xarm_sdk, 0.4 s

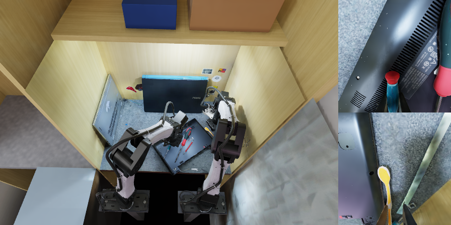R 374 -262 54, 3 -1 -100, 53 -85 2, 17. L 294 -29 37, 16 -6 -98, -41 -91 -1, 13. Camera -146 -5 973, 56 -1 -83, 2 -100 2
right.set_servo_cartesian([374.0, -261.5, 53.9, 178.7, -1.0, 32.0])
right.set_gripper_position(157)
left.set_servo_cartesian([294.4, -29.1, 36.9, -179.3, -10.1, -24.5])
left.set_gripper_position(125)

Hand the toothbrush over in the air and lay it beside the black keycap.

right.set_servo_cartesian([363.1, -257.0, 34.7, 179.9, 0.3, 33.2])
right.set_gripper_position(156)
left.set_servo_cartesian([294.1, -29.6, 36.9, -179.4, -10.0, -24.6])
left.set_gripper_position(0)
